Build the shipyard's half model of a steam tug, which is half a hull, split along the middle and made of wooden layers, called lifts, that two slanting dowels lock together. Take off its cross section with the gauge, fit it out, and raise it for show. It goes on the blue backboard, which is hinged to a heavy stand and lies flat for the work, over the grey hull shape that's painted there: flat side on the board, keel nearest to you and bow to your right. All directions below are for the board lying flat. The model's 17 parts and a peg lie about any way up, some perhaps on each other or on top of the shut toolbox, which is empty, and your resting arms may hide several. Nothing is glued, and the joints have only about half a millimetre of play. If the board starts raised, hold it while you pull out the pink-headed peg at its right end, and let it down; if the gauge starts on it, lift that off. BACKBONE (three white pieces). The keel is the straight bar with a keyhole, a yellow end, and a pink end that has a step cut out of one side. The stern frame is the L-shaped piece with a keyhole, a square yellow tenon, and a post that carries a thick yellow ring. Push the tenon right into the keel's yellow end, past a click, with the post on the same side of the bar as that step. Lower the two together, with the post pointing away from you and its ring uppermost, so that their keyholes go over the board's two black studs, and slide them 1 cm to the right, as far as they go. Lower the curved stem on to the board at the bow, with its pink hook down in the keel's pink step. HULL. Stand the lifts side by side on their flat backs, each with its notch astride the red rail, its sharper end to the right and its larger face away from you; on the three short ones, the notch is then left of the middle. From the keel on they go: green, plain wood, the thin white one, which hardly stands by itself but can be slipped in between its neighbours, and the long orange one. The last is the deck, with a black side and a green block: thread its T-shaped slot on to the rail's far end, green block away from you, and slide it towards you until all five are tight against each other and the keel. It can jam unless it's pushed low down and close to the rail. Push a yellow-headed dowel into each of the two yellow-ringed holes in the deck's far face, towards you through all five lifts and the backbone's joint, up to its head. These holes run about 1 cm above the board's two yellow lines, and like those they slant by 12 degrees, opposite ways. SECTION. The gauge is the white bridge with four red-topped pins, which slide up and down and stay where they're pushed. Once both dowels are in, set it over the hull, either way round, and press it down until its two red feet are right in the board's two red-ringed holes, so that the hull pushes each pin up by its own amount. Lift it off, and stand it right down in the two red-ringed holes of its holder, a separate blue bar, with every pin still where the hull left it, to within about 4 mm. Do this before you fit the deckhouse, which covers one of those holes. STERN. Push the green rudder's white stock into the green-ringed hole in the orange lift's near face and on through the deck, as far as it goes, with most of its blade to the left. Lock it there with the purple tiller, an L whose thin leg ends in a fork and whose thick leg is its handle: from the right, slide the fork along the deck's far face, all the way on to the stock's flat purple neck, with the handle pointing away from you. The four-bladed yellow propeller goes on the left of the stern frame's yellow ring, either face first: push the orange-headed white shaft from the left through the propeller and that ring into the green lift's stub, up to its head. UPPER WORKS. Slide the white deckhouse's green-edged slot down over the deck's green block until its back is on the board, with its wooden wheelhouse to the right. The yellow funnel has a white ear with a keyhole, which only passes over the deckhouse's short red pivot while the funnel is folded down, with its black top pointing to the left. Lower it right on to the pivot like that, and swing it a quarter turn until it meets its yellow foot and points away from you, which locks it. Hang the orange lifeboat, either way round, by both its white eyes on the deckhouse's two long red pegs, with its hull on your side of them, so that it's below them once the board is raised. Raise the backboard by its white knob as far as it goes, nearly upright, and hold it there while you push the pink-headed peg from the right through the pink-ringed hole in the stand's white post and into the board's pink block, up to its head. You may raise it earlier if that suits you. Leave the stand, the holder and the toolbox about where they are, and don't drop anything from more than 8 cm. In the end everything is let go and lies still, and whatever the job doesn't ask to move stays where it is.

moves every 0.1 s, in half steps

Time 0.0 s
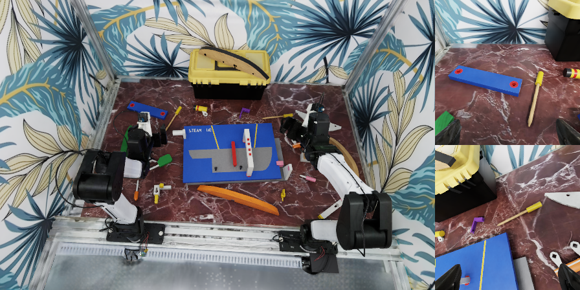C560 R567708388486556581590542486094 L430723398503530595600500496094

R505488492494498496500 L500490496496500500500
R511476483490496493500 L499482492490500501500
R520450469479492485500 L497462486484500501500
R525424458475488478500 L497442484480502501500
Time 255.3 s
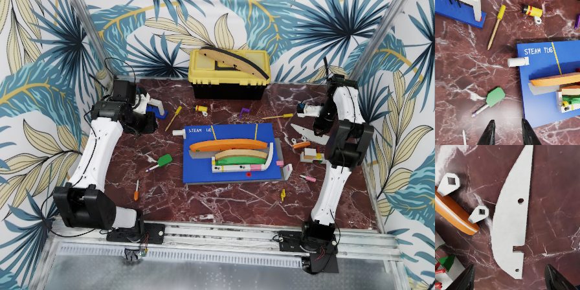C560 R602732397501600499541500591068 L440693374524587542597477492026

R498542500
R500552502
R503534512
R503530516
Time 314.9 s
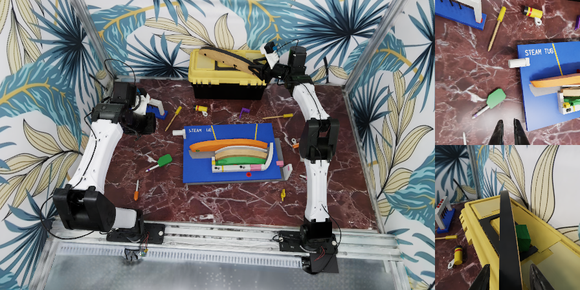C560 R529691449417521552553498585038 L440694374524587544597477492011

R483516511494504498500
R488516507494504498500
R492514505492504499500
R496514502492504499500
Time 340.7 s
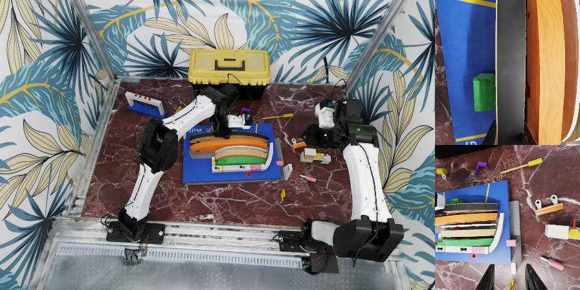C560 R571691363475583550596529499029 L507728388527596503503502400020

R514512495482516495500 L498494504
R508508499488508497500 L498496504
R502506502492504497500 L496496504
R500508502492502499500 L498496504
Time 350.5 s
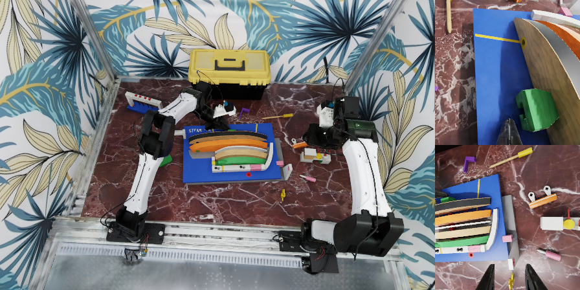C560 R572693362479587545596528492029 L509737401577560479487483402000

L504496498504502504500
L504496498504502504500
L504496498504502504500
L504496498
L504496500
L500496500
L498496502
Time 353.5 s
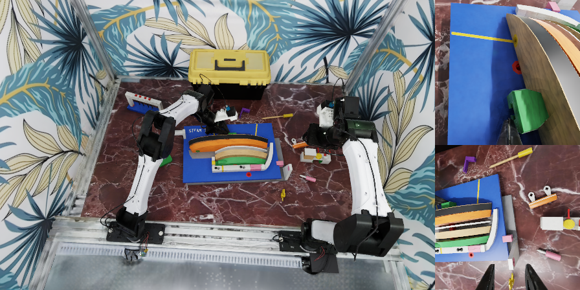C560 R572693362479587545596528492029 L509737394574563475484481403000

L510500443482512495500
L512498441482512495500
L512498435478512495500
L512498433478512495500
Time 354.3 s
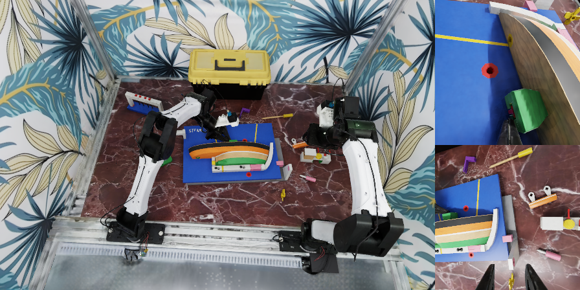C560 R572693362479587545596528492029 L510737386572561466477474406000

L513496417462508500500
L513496417460508501500
L513496417460508501500
L513496419460508501500
L513496419460508501500
L513496419460508501500
L513496419460508501500
L510496439470506500500
L509496455476504498500
L508496467482504497500
L508496467482504497500
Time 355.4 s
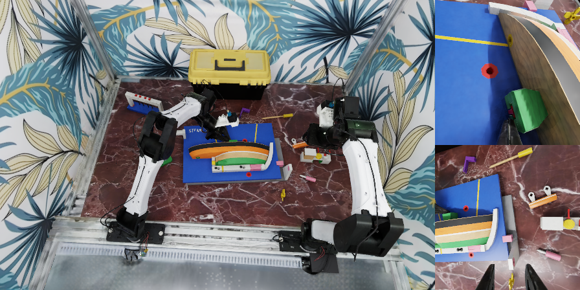C560 R572693362479587545596528492029 L510737386572561466477475406000

L507496478486504497500
L507498486490502497500
L507500492492502495500
L506502498494500494500
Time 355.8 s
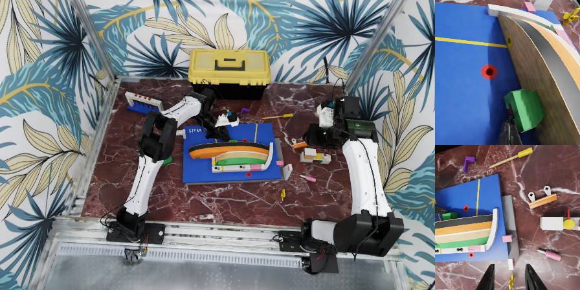C560 R572693362479587545596528492029 L510736386572561466477475406000

L506502504498500494500
L507504510500500494500
L505504514502500494500
L507504514502500494500
L507510508
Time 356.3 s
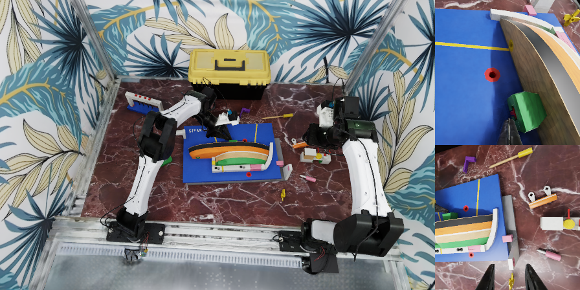C560 R572693362479587545596528492029 L511735387572561467476477406000

L504512506
L504514504
L504514504
L504514504
L504514504
L504514504
L504514504
L502514502
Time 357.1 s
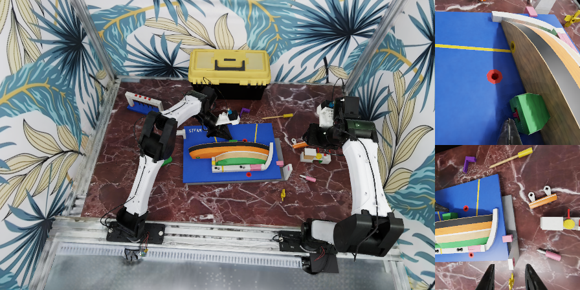C560 R572693362479587545596528492029 L511735388573560467476478406000

L500512500
hold
hold
hold
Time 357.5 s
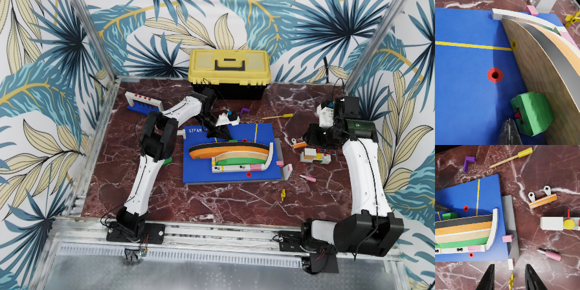C560 R572693362479587545596528492029 L511736388573559466476477406000

hold
hold
R499514520500514498500 L496476504
R501528542500528496500 L495452510500498502500
R503554578500552494500 L459422519495478514500
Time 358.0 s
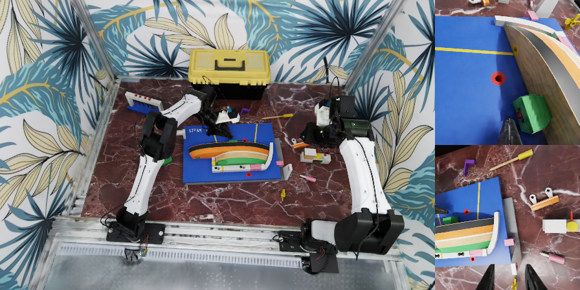C560 R570695365481587546595528487029 L511733390574559468476479405000

R511572606499572490500 L421408517488458529500
R516578625503586488500 L384398509481436541500
R523574633509594485500 L368380507483424545500
R529566634513600485500 L366384499485418545500
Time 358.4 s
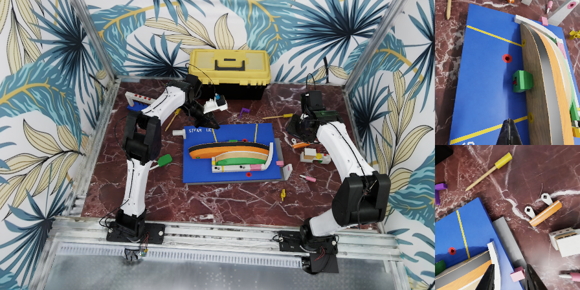C560 R568711382501590543587520455029 L495718393572568484507470405000

R531554638517602485500 L365402491485416543500
R529546640519602483500 L366428479481412541500
R529548634519600483500 L364442473480408537500
R530548616515594483500 L365448465482406533500
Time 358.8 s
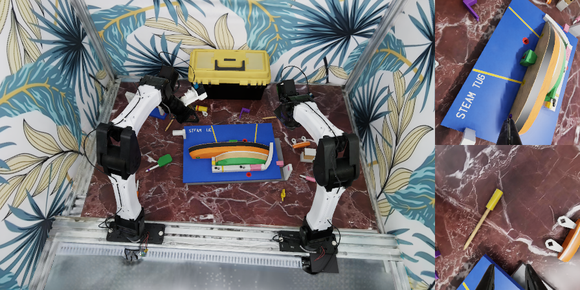C560 R567723405524588541561519423029 L476705390562579505549468419000

R530550594509588481500 L365446463486404529500
R532540562505576482500 L369450456492402525500
R531532538501562482500 L371456452493400522500
R531522508497546484500 L383466451495406518500
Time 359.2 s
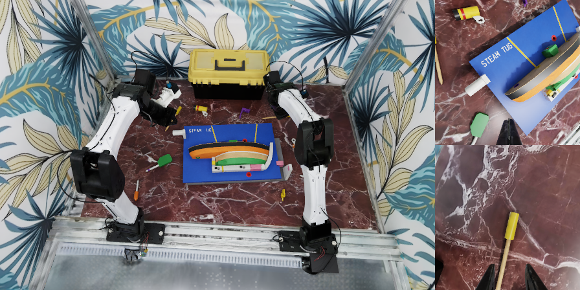C560 R568731421539585534533522408029 L457697382546585525581470450000

R528514500495536484500 L391470457499412514500
R527510490493526484500 L409482464499426512500
R523508488491520485500 L422490469501436510500
R523510480491512487500 L442494478501452510500
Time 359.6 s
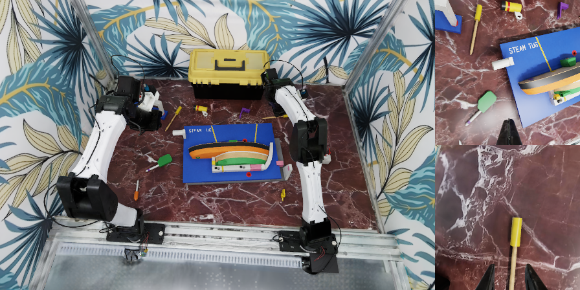C560 R569731423543585530523523405029 L445693376533587537594473479000

R521508481491508487500 L455496483503462508500
R521506481491506487500 L467496492503474508500
R519506481491506487500 L476496496505482508500
R519504483493504486500 L480496497505486508500
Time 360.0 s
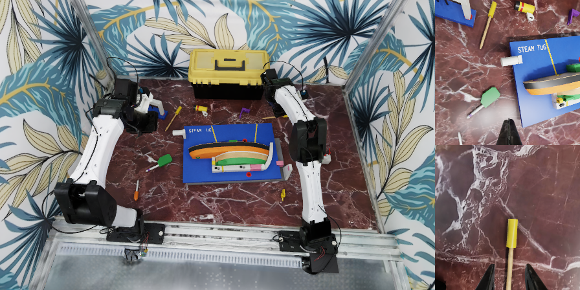C560 R570732422545585528521520404029 L443693375529587539596473488000

R515504487495504488500 L482496497505488508500
R512504493495502492500 L484494497505490508500
R506506494496502494500 L484494497505492508500
R502506496 L486494497504494506500
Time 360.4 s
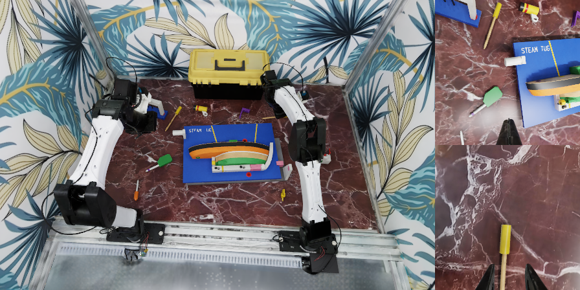C560 R572733420549583525521517404029 L441693374526588541596475491000

L492496499504496504500
R498494504 L496500500
R498492504
R498494504 L500500504
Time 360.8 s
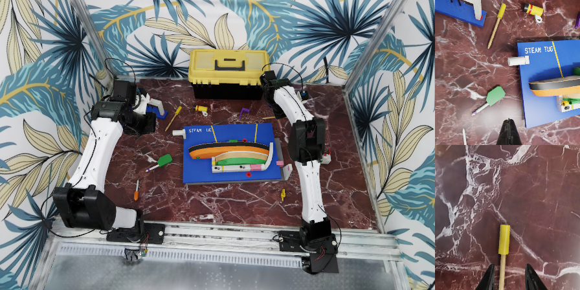C560 R571733420550583525521517404029 L440693374524588542597477493000

L502498504
hold
hold
hold
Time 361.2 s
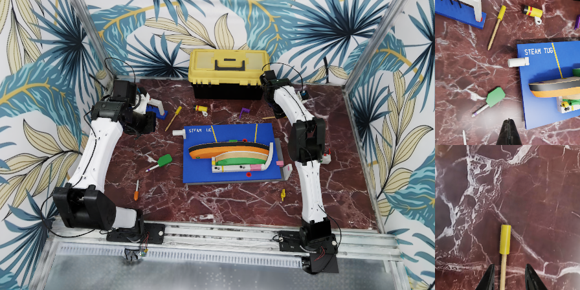C560 R571732421550583525521517404029 L440693374524587542597477492000

hold
R506508504
R510516505500498498500
R517524509502498496500
R523530511
R527532510500498494500
R527528512500498494500
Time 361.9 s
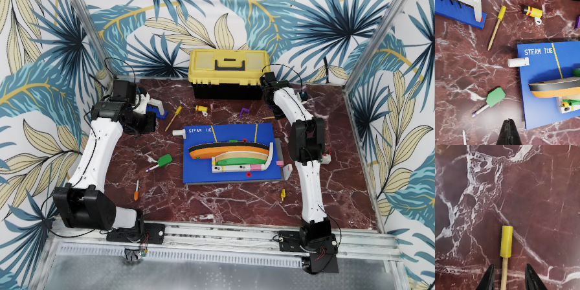C560 R572735422550582527521518404029 L440693374524587543597477492000

R529532510498498494500
R526536506498498494500
R520532503496498494500
R518528503496498496500
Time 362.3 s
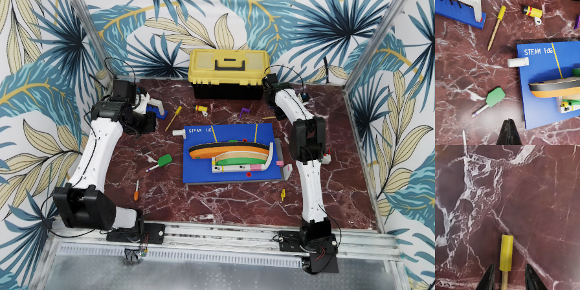C560 R575738423551582526521518404029 L440693374524587542597477492000

R520526505
R520522505
R518524505
R520528505
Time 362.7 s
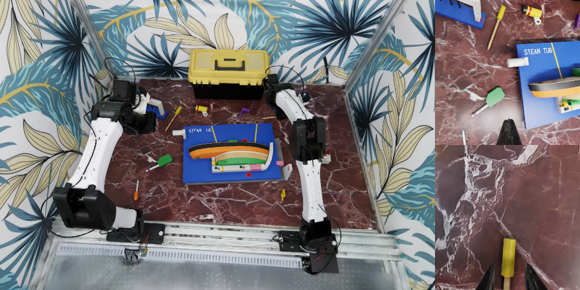C560 R576739424551581527521519404029 L440693374524587542597477492000

R518530503
R516528499
R512522497
R510516497
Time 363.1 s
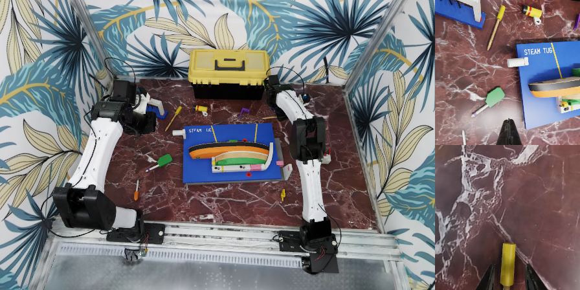C560 R577741424552581527521518404029 L440693374524587542597477492000

R510514497
R510514497
R510512497
R508508499
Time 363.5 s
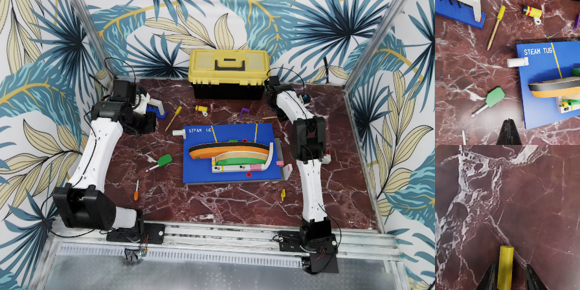C560 R577742424552581526522517404029 L440693374524587542597477492000

R504506500
hold
hold
hold
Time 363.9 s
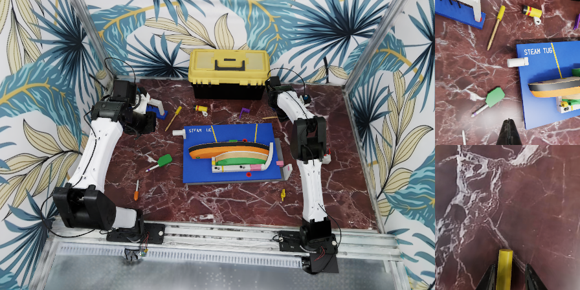C560 R578743424552581526522516404029 L440693374524587542597477492000

hold
R500500500500500500471
R500500500500500500471
R500500498500500500490
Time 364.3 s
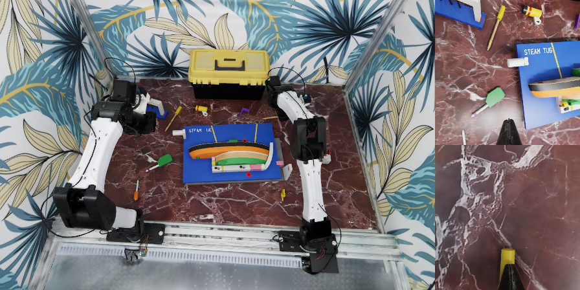C560 R579742425553581527522518404000 L440693374524587542597477492000

R498504494
R498502496
R498502496
R498502496
R498502496
R498502496
R498502496
R498502496
R498502496
R500502496
R500502496
R498502496498500500535
R498502496498500500535
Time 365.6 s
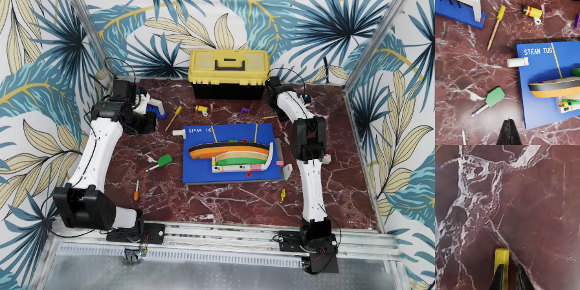C560 R579743424553581526522516404023 L440693374524587542597477492000

R498500498500500502523
R498498504
R498498506
R496498504
R496496504
R496496504
R496498504
R496496504
R496496504
R496496506
R496498504
R496496506
R482474497
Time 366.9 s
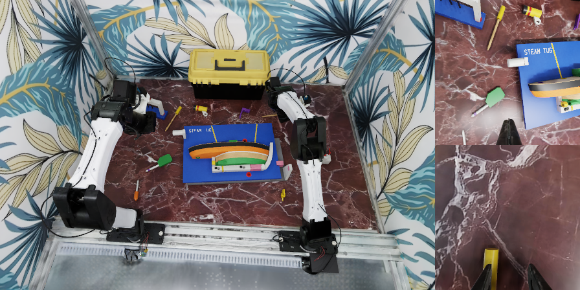C560 R579743423553581525522516404035 L440693374524587542597477492000

R467450490
R455426483
R441404482
R451406493510500501500
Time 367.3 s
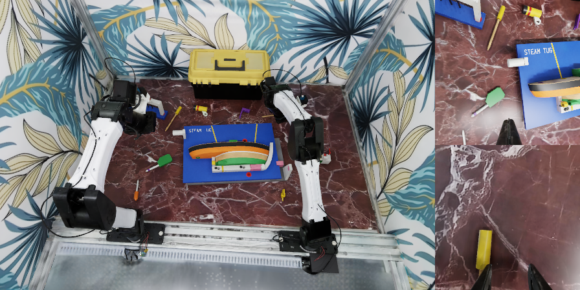C560 R573740420552582522523511403035 L440693374524587542597477492000

R474418502514502501500
R496438504512504499500
R503444508514504499500
R503444512514504501500
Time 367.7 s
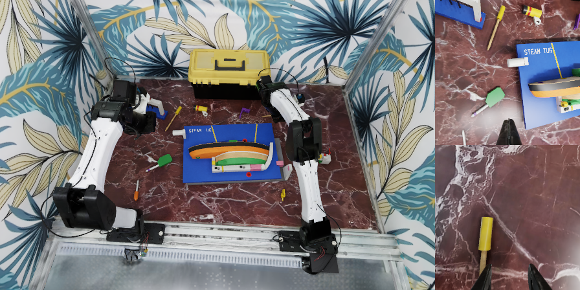C560 R570738418552583521524510403035 L440693374524587542597477492000

R501444516516504501500
R501446516516502501500
R501458512512502499500
R503476508508500497500
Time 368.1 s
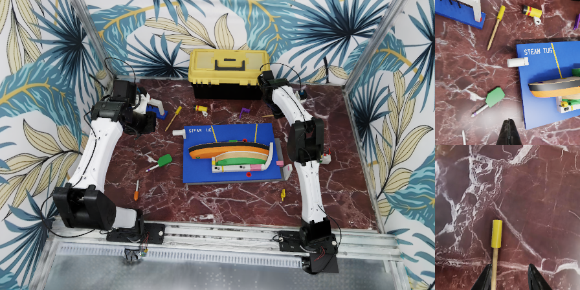C560 R570731420551582526522517404035 L440693374524587542597477492000

R504496504
R506510500
R504510500
R502508500
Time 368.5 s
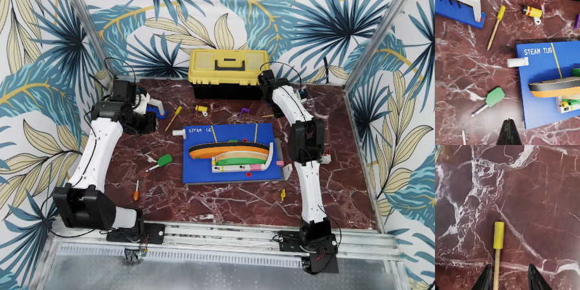C560 R571730420552581527522517404035 L440693374524587542597477492000

R502506500
R502506500
R500506498
R500504500
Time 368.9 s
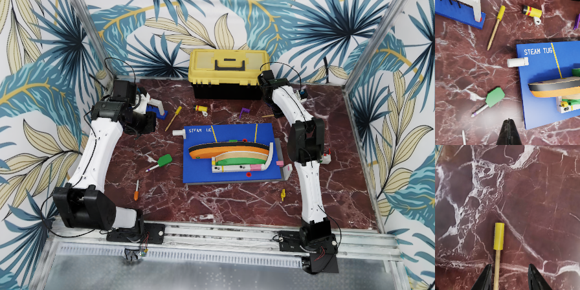C560 R571730421552581527522517404035 L440693374524587542597477492000

R500504498
R500504500
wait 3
R502502502499500510500
R504502502499500518500
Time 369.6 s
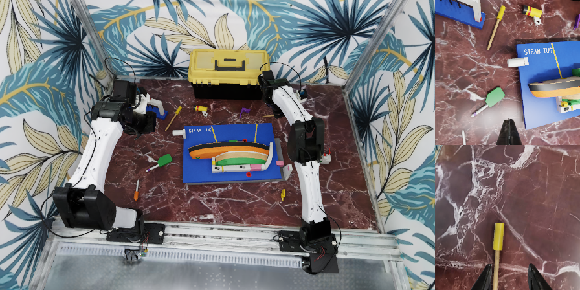C560 R571731420552581527523517404035 L440693374524587542597477492000

R504502502500498530500
R504502502500498538500
R498494502501496540500
R488488505504494538500
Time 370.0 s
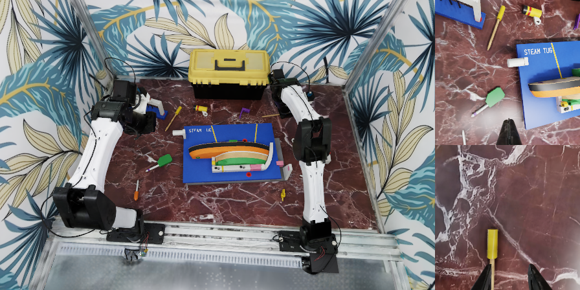C560 R575733420542588524518518403035 L440693374524587542597477492000

R480488505504494532500
R478492503504494526500
R474492504503494520500
R480490503503494514500
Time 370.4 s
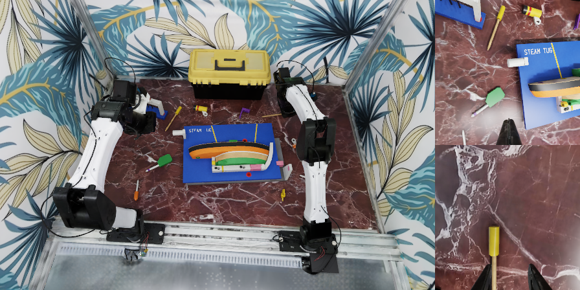C560 R575733420534591525518519404035 L440693374524587542597477492000

R482488501503496512500
R486486503503498510500
R486486503503498508500
R490486503504498506500
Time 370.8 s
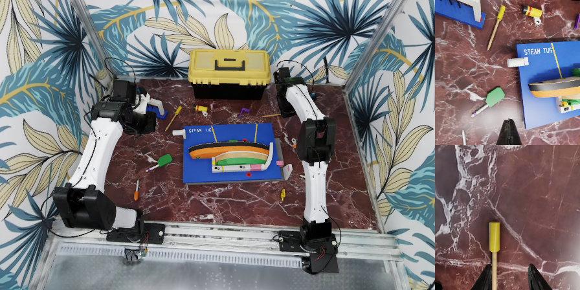C560 R574733420531592525518520404035 L440693374524587542597477492000

R492486503
R498490502
hold
R500510498
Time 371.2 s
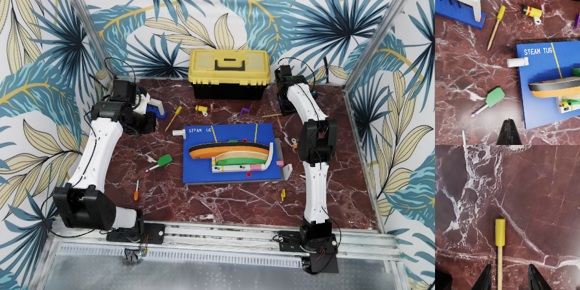C560 R573730421529592528518523404035 L440693374524587542597477492000

R500512498
R500510498
R500508500
R500508500
R502506500
R502506500
R502508498
R502508498
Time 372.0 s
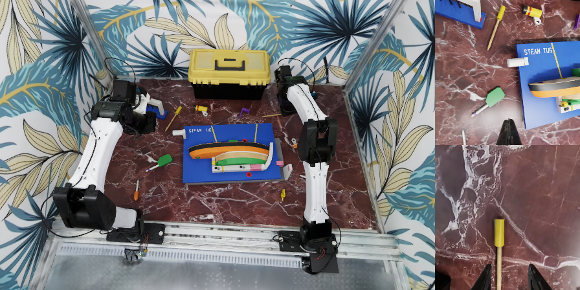C560 R573730421529592527518522404035 L440693374524587542597477492000

R502506498
hold
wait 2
R501500514498498498500
R500496528
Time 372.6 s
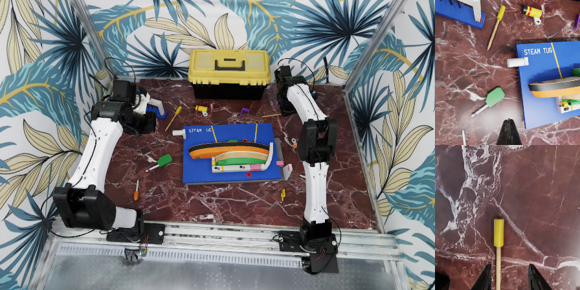C560 R573730422529592528519523405035 L440693374524587542597477492000

R500498526
R500508506494498496500
R503514488490498497500
R503512490492500497500
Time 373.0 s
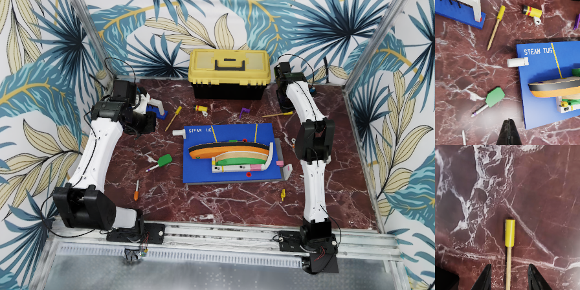C560 R572729424529592528520523405035 L440693374524587542597477492000

R504512496
R504510498
R504508500
R504504498
